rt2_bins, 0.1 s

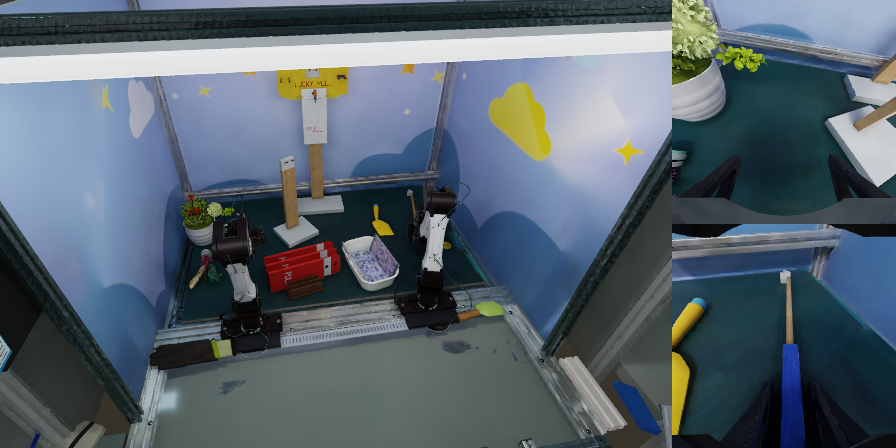R 407 -404 18, 86 -19 -47, -21 -98 0, 45. L 377 317 94, 89 4 -46, 11 -99 11, 93. Camera -795 143 1051, 77 -12 -62, -15 -99 0

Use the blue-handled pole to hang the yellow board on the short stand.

0 128 128 127 128 128 128 135 128 128 128 128 128 128 0
